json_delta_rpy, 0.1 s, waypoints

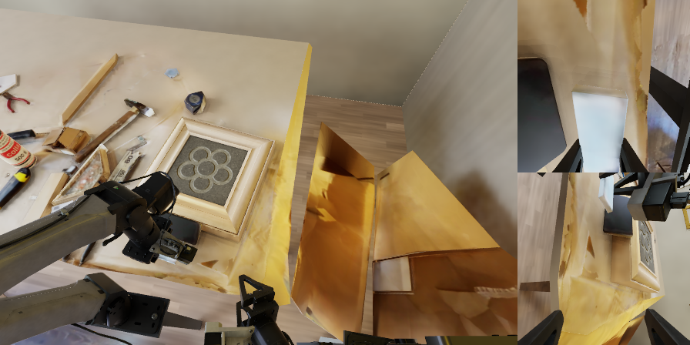R 71 32 74, 67 61 -43, 56 -3 83, 80. L 141 258 50, -5 3 -100, -98 18 6, 34. Camera -2 -16 715, 52 8 -85, 16 -99 0

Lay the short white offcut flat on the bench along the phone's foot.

{"right": {"position": {"x": 0.4, "y": -6.7, "z": 14.3}, "rotation": {"roll": 1.8, "pitch": -0.1, "yaw": -1.4}, "grip": 0.88}, "left": {"position": {"x": 9.2, "y": -7.3, "z": -1.0}, "rotation": {"roll": -1.1, "pitch": -2.5, "yaw": 0.3}, "grip": 0.21}}
